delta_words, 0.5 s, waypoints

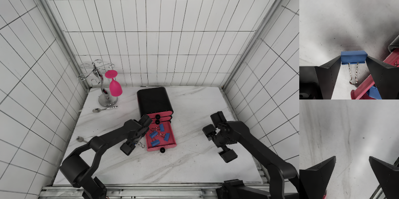R 352 716 261, 11 99 8, 39 3 -92, 69. L -86 757 309, -10 97 20, 60 -10 79, 47. Camera 802, 0 77 64, 100 0 0

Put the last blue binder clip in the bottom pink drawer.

R right 0 tipaway 0 close 1 L up 56 close 11
